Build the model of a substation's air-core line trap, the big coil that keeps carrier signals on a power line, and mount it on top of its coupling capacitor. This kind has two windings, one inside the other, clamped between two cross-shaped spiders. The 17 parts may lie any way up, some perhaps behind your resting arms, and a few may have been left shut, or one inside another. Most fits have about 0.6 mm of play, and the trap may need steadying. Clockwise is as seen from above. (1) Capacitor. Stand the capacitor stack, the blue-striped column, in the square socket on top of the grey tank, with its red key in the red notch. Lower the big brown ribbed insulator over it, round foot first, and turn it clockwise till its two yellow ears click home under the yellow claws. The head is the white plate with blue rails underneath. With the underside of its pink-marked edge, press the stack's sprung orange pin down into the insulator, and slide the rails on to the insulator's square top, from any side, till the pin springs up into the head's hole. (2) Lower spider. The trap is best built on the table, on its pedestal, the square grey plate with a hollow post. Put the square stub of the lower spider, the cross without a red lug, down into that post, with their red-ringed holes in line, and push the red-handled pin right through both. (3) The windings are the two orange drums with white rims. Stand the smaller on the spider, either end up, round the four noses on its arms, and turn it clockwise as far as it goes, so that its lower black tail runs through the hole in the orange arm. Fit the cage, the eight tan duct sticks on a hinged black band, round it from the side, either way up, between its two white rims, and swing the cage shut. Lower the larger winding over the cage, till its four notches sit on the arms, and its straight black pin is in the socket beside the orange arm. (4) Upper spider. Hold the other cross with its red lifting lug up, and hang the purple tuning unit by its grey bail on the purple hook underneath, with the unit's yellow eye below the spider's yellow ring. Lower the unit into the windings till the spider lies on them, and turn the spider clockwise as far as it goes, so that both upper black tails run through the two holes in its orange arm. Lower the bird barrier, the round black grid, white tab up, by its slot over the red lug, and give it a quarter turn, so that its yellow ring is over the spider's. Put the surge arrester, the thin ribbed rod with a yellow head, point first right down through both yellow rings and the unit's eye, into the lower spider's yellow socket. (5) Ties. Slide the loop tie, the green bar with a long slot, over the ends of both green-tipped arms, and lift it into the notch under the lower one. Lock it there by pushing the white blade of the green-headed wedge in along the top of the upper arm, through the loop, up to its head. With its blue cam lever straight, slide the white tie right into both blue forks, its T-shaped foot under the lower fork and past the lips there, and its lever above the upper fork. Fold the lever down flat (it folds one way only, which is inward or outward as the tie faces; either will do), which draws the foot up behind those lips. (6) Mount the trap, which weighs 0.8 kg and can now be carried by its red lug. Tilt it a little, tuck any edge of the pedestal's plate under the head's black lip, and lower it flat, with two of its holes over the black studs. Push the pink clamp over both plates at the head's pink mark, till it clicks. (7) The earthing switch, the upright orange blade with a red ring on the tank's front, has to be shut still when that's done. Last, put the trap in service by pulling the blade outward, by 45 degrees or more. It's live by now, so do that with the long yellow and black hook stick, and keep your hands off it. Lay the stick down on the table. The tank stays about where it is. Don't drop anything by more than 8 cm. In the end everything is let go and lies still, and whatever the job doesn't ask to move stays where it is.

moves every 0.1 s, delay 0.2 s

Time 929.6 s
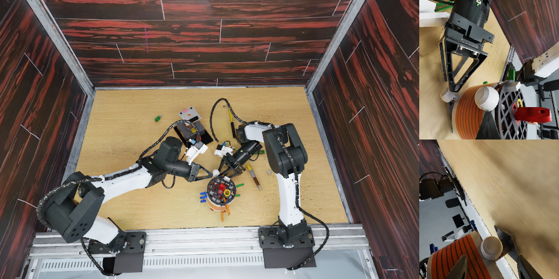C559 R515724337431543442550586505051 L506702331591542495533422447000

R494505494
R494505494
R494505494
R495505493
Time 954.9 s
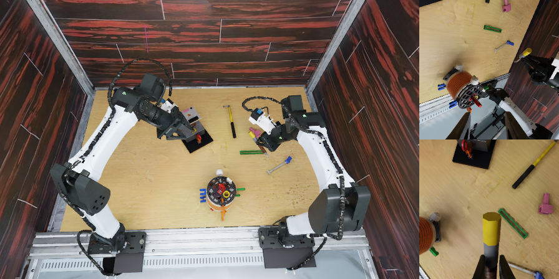C559 R549690360455586525565513575014 L488668355571570497568432529040

R490461510524484506490 L539486488488503489500
R488461510526482507490 L538487487487503489500
R486463509529480507490 L533488489490502490500
R484466507529479507490 L529489491492502491500
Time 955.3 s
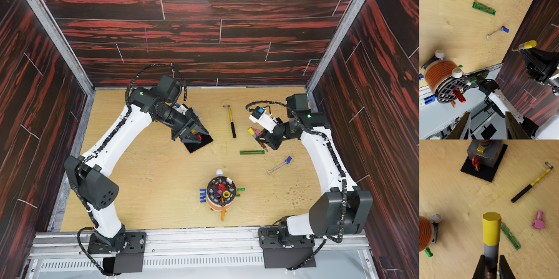C559 R548685362447580529555505584014 L500668351576564486564432536040

R480473504529478506490 L518488496495501493500
R477477502528478506490 L511489499497501494500
R475482499528478506490 L507490501498501495500
R473483498529477506490 L506489501499501494500
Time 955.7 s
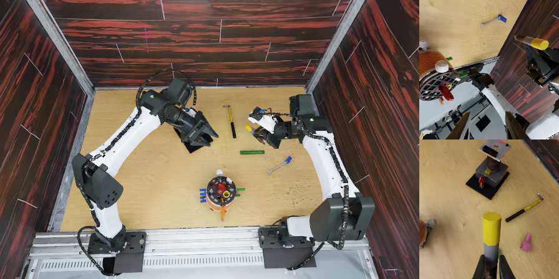C559 R544680363437570535540490591014 L507668349578560481562433540040

R469486494529477506490 L505487500500501494500
R467488492529476506490 L505488500500501495500
R468490488528477506490 L504488499499501495500
R470489488526479506490 L504489499499501495500
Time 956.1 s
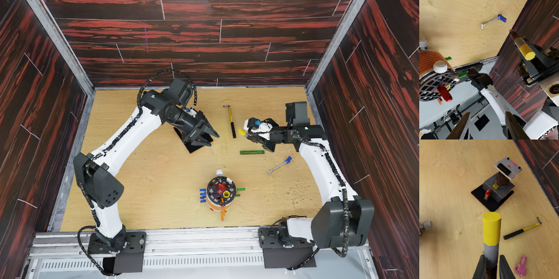C559 R537682361428561534523474594014 L508668349578559481561433541040

R475487490523483506490 L504489499499501495500
R479484491520485506490 L504489499500501495500
R482482492518488506490 L504489499500501495500
R484482491516489505490 L504489499500501495500
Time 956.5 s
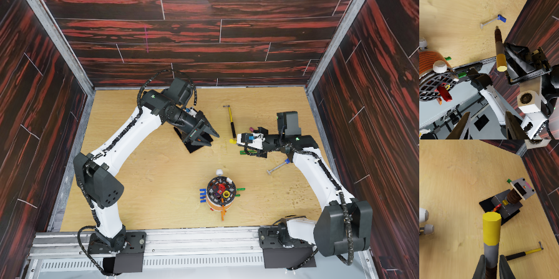C559 R530686356420553529507461592014 L508668349578559481561433541040

R486482491514490505490 L504489498499501495500
R489482494512492504490 L503489498499501496500
R492481495510494504490 L503489498499501496500
R492479495508494503490 L503490498499502496500
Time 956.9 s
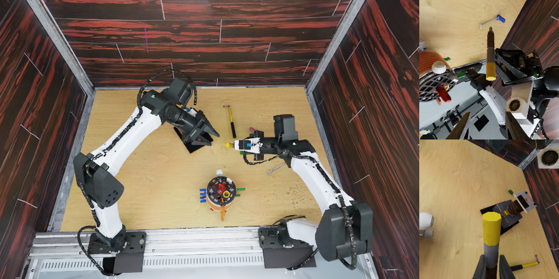C559 R526686354417548527501453588014 L508668349578559481561432541040

R493477494508495503490 L503489498499502496500
R493477494508495503490 L503489498499501496500
R494477495507496503490 L503490498499501496500
R495479496506496503490 L503490498499501496500
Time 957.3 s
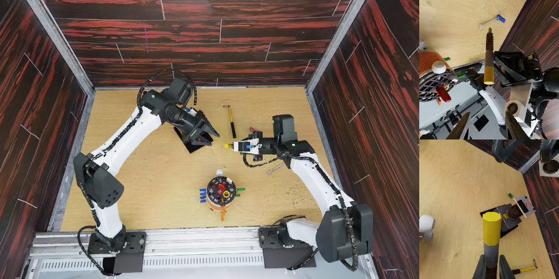C559 R525685353416547526499451587014 L508668349579559481561432541040

R496480497506496503490 L503490498499501496500
R496481497505496503490 L503490498499502496500
R496480498506497503490 L503490498499502496500
R496480498506497503490 L503490498499501496500
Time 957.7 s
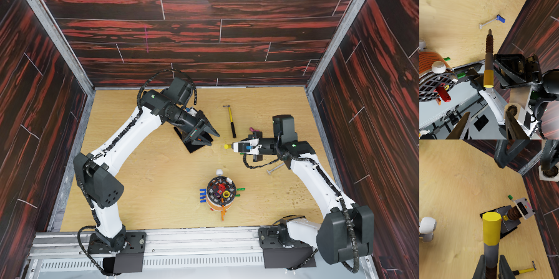C559 R525684352415547526498450587014 L508668349579559481561432541040

R496481499506497503490 L503490498499501496500
R496481499506497503490 L503490498499501496500
R496481499506497503490 L503490498499502496500
R496480499506497503490 L503490498499502496500
R496480499506497503490 L503491498500501496500
R496481499506497503490 L502492498499501497500
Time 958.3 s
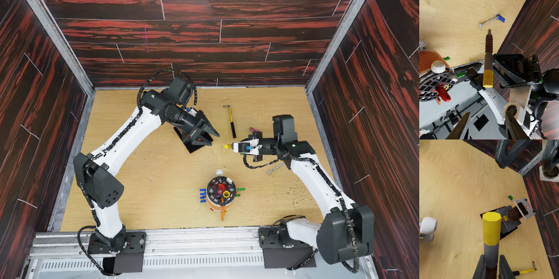C559 R525684352415547525498450587014 L508668349579559481561432541040

R496481499506497503490 L502493498499501497500
R496481499506497503490 L502493498499501497500
R496481499506497503490 L502493498499501497500
R496481499506497503490 L502493498499501497500
R497482499505497503490 L502493498499501497500
R498486499504498502490 L502493498499501497500
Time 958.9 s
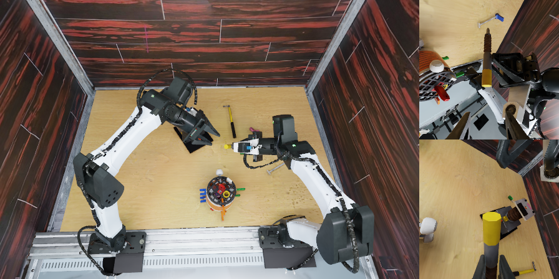C559 R524683352415546525498449586014 L508667349579558481560432541040

R499493499 L502494499
L501495500
L501496501
L501496501
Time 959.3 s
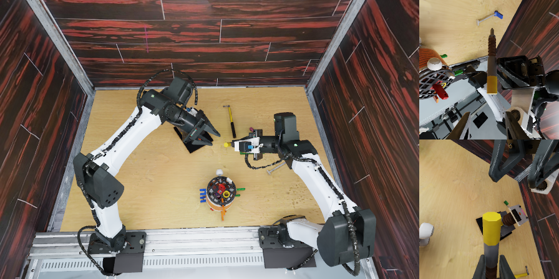C559 R524679352414543525498446584014 L508667349580557479559431542040

L501497501
L500497501
L500497501
L503499502
L505501502
L506502502
L508504501
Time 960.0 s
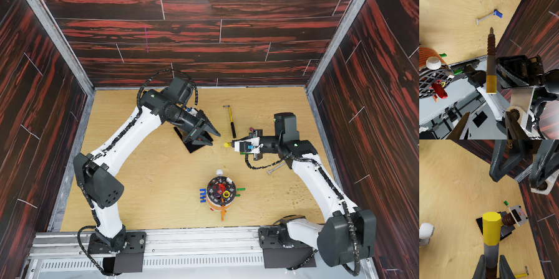C559 R524679352413543525498446584014 L509666348580556479559431542040

L509506500
L508507500
L508510501
L507512501
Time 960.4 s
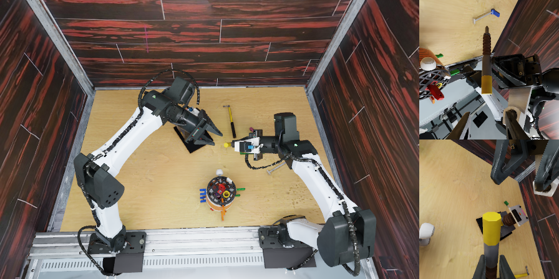C559 R524679352413543525498446584014 L511666348581555480558430541040

L507513501
L507514500
L508514501
L506513502501499503500
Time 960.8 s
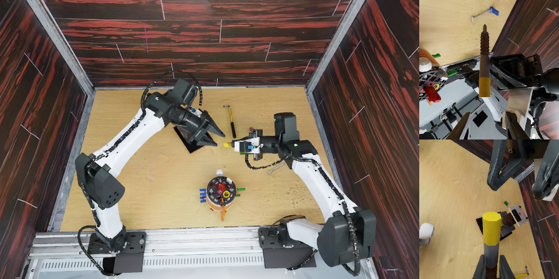C559 R524679352413543525498446584014 L513666348581554479558429541040

L507513502501498503500
L507514502501498503500
L505514503501498503500
L505514503501498503500
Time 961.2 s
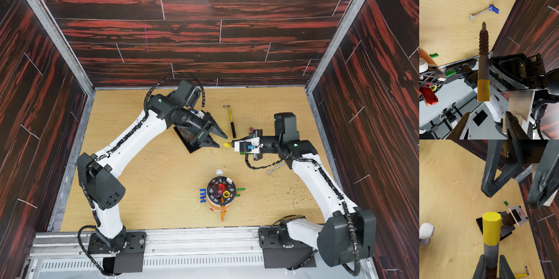C559 R524679352413543525498446584014 L515667347581554478558429541040

L506514504502498503500
L505514504501498503500
L506514503501498503500
L506515504501498503500
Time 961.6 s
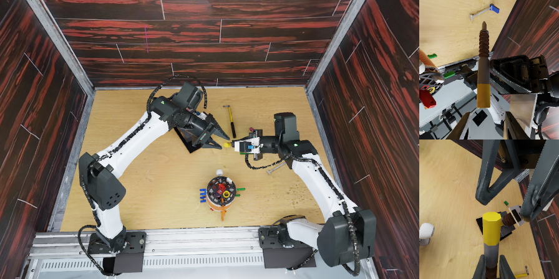C559 R524679352413543525498446584014 L517668346581554478558429541040

L506516504501498503500
L505516504502498503500
L503514504502498503500
L502513505502498503500
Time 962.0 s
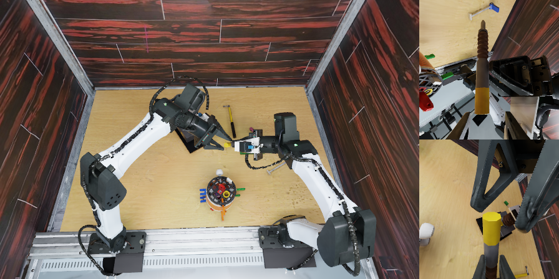C559 R524679352413543525498446584014 L518669346581554478558429541040

L501510505502498503500
L501510505501498503500
L500510504501498503500
L501510504501498503500
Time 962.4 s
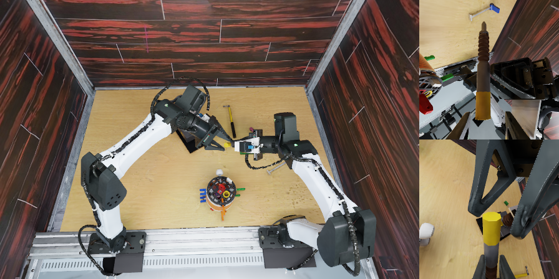C559 R524679352413543525498446584014 L519670346581554478558429541040

L500510504502498503500
L501510504502498503500
L500510504502498503500
L500510504501499503500
L500510504501499503500
L500510504501499503500
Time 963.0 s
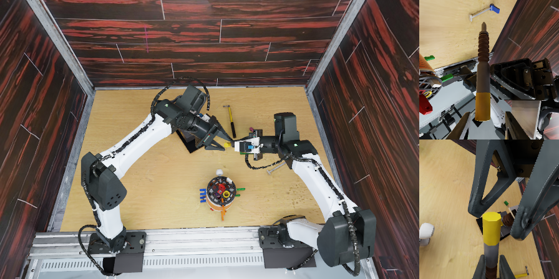C559 R524679352413543525498446584014 L519670346581554479558429541040

L500509504501498503500
L500508504502498503500
L499508504502498502500
L500508504502499502500
L499508503502499502500
L499507503502499502500
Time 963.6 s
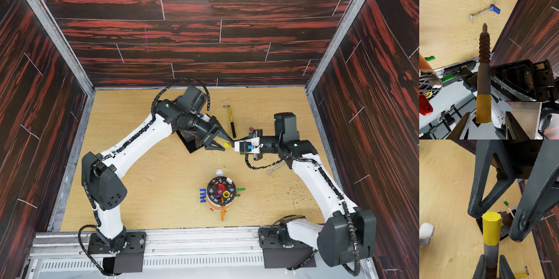C559 R524679352413543525498446584014 L519671346581554479558430541040

L499507503501499502500
L499507503501499502500
L499507503501499502500
L499507503501499502500
L499507503501499502500
L499507503501499502500
L499507503501499502500
L500506503
L500504502
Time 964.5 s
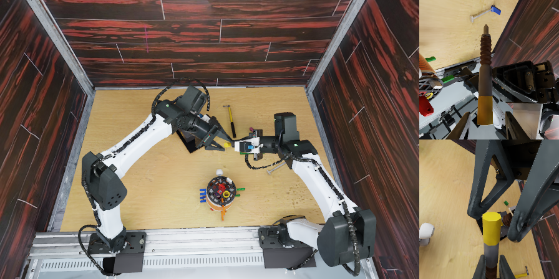C559 R524679352413543525498446584014 L519671346581555479558430541040

L500502502
hold
hold
hold
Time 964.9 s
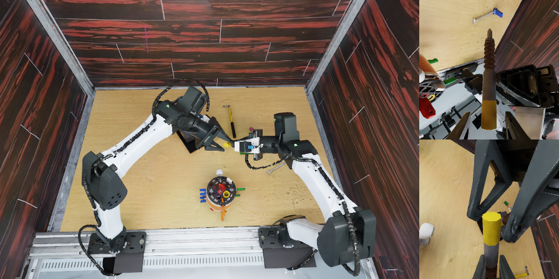C559 R524679352413543525498446584014 L519673347580556480559431542040

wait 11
L501499500501500500460
L501500500500500500460
L500499500500500500482
L500500500500500500486
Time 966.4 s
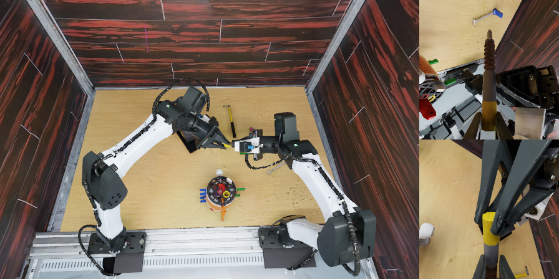C559 R524679352413543525498446584014 L519673347580556480559430541016

L500499500500499500486
L500500500500500500486
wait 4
R501503502500501499490
R503505503500502498490
R503505503499502498514
R502505503499502498513
R502505503499502498511
R502505503499502498500
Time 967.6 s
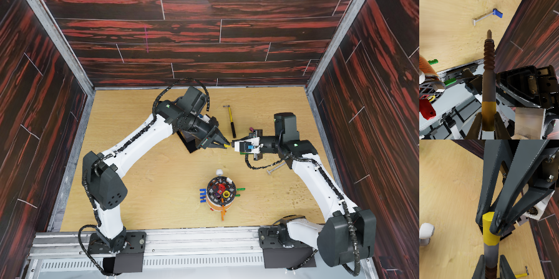C559 R524679352413543525497446584020 L519673347580556480559430541014

R502505503500502498500
R502505503500502498500
R506503502500502498500
R511501501500502498500
R516498498
R519495496
R515496493
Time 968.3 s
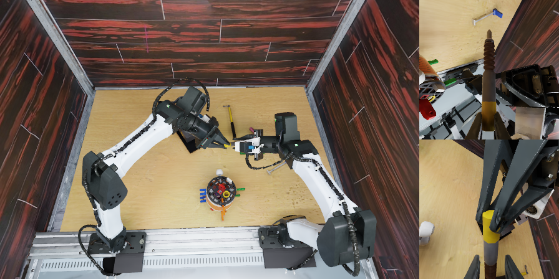C559 R525679352414544526498445584026 L519673347580556480559430541014

R511498491497499499500
R510500491496499499500
R510500492496499500500
R509501492496499500500
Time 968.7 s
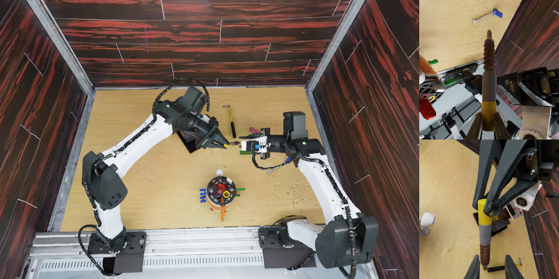C559 R530676352415544528498443582026 L519673347580556480559430541014

R508502492496499500500
R508501492496499500500
R508500493497499501500
R505501494497499501500
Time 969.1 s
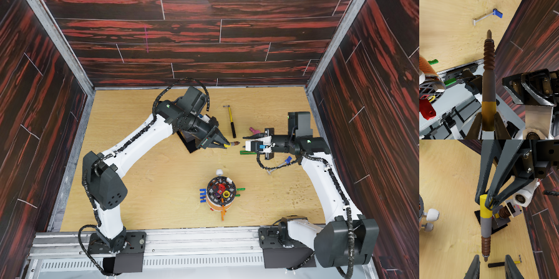C559 R533675351415545528498444583026 L519673347580556480559430541014

R502503494496499501500
R500504495496499501500
R500503496497499501500
R501503497497500501500
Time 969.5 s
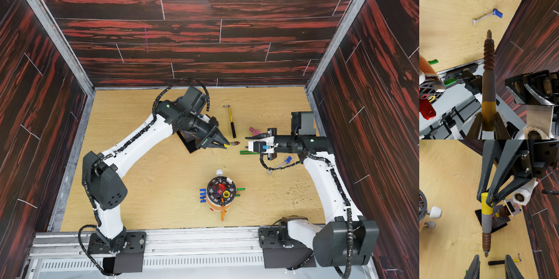C559 R534674350415545528497444583026 L519673347580556480559430541014

R501503497497500501500
R501503498496500501500
R501504498496500500500
R501504498496500500500
R501504498496500501500
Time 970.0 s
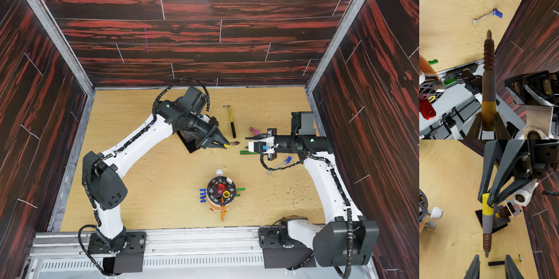C559 R534674350415545527497444583026 L519673347580556480559430541014

R501505498496500501500
R501506498496500501500
R501506498496500501500
R501506498496501500500
R501506498496501500500
R501506498496501500500
R501506498496501500500
R501506498496501500500
R501506498496501500500
R501506498496501500500
R501505499496500501500
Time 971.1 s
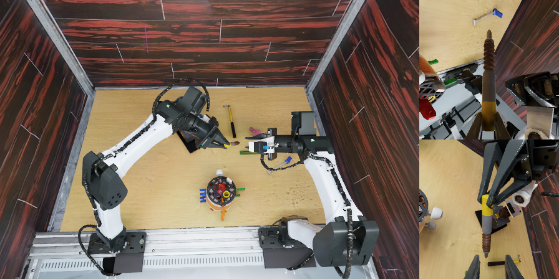C559 R534674350415545527497443582026 L519673347580556480559430541014

R501505499497500500500
R500504500
R500504500
R500503501
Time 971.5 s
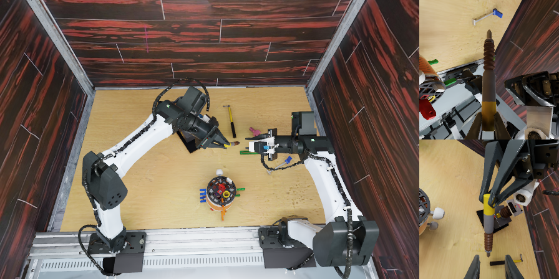C559 R535674349415545527497445583026 L519673347580556480559430541014

R500503501
R503500501496503500500 L501494494497499502490
R507497501494506499500 L503490489493498504490
R512498503489511498500 L504487479488497508490
R516498504486515496500 L504485471483495511490
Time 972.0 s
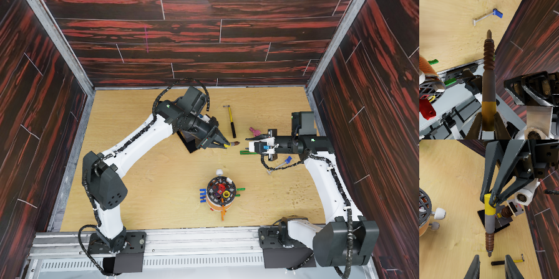C559 R535674349415545526498447585026 L519673346580556479559431542014

R519501505483518495500 L501489465479494515490
R520504504482520494500 L498493463477493518490
R521507504481521494500 L496496462476492520490
R522507503481522493500 L494498462476491521490
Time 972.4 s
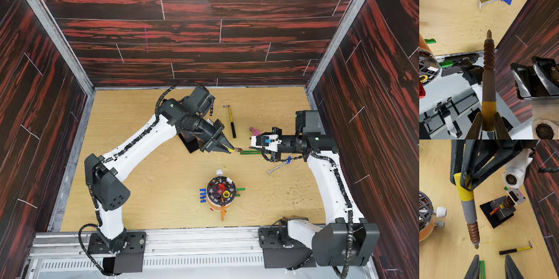C559 R539674350419551530508459591026 L522668338577558473563441551014

R523507503482523493500 L491500463477491521490
R524507503483523494500 L490500465479491521490
R525507502483524494500 L489501470482491519490
R525506502484524494500 L490501473484492518490
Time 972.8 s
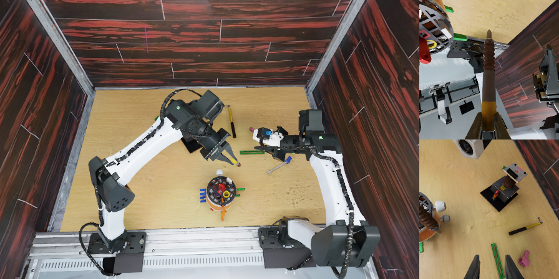C559 R544677350429561534524476594026 L523666327569563465567462563014

R525505502485525494500 L489501476486492516490
R526505501486525494500 L490500479488493515490
R527504501487526494500 L490501481490494514490
R527503501487526494500 L490500482491494512490
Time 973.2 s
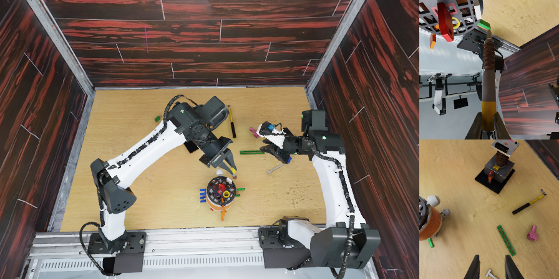C559 R550679350439570537544491589026 L522667320562567459568480571014

R527502500488526494500 L491501484492495511490
R528502500489526494500 L491502485492495511490
R529502498489527494500 L490506487493496510490
R529501498490527493500 L490509488494496509490
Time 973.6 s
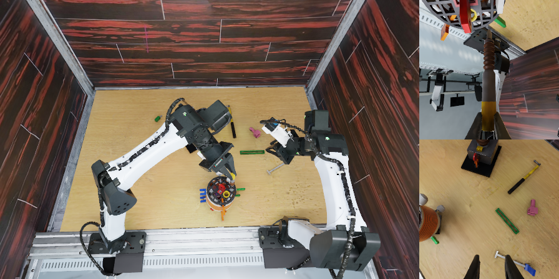C559 R556681349451578539564501577026 L521667316559569457567490574014

R529500497491527493500 L491514491495497508490
R529500497492527493500 L492513493497497506490
R530499496492528494500 L493504495499498503490
R530498496493529494500 L494497495
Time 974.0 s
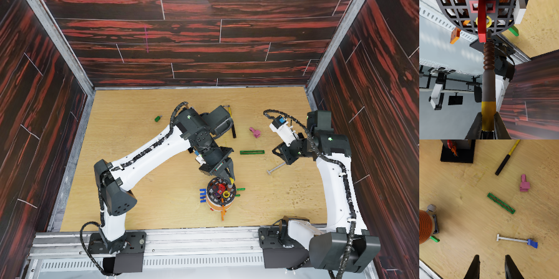C559 R563683348464585540581506559026 L520672314554570454566499575014

R530496496494529493500 L493491495
R530496495495528493500 L493491494
R524495497497521494500 L492491494
R523495497498519494500 L492491494
